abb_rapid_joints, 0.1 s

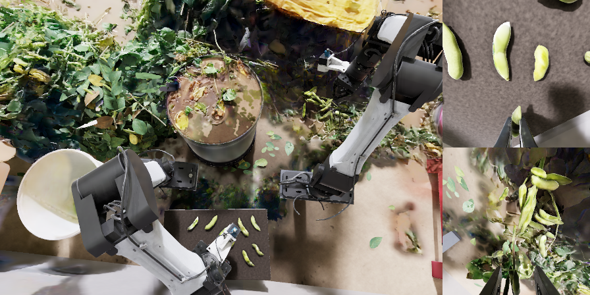R joints -16 127 83 -63 -4 -70, 317 -310 169, -26 15 -95, 75 -59 -30, 35. L joints -142 101 54 -44 0 -108, -220 61 196, 1 1 -100, -57 -82 -1, 10. Camera -71 5 927, 22 7 -97, 9 -99 -6
T_ROB_R: MoveAbsJ [-16.3,127.0,83.1,-63.0,-4.0,-69.7], vmax, fine, tool0;
T_ROB_R: g_MoveTo 35.0;
T_ROB_L: MoveAbsJ [-142.5,100.6,54.1,-44.2,-0.1,-108.2], vmax, fine, tool0;
T_ROB_L: g_MoveTo 9.6;

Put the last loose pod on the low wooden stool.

T_ROB_R: MoveAbsJ [-16.3,126.9,82.8,-62.7,-3.9,-69.5], vmax, fine, tool0;
T_ROB_R: g_MoveTo 35.9;
T_ROB_L: MoveAbsJ [-142.4,100.8,53.9,-44.0,0.0,-108.1], vmax, fine, tool0;
T_ROB_L: g_MoveTo 7.8;
